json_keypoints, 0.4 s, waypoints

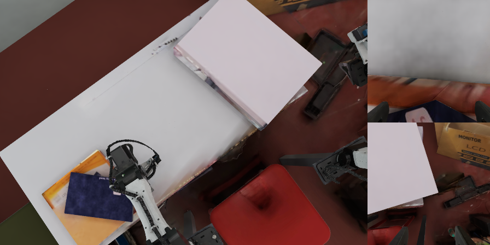R 289 -358 305, 51 0 -86, 2 -100 1, 51. L 299 380 50, -4 28 -96, -97 -23 -3, 94. Camera 275 182 1283, 9 -5 -99, -49 -87 0
{"right": {"points": [227.9, -358.4, 408.0, 288.1, -322.8, 304.2, 289.4, -393.7, 304.9]}, "left": {"points": [304.0, 346.3, 165.2, 244.0, 366.2, 48.3, 354.8, 392.9, 51.6]}}

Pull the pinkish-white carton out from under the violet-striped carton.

{"right": {"points": [294.3, -385.5, 344.4, 361.2, -349.5, 250.9, 367.8, -368.4, 250.5]}, "left": {"points": [326.9, 282.8, 213.1, 271.3, 267.5, 93.5, 380.7, 299.4, 92.8]}}
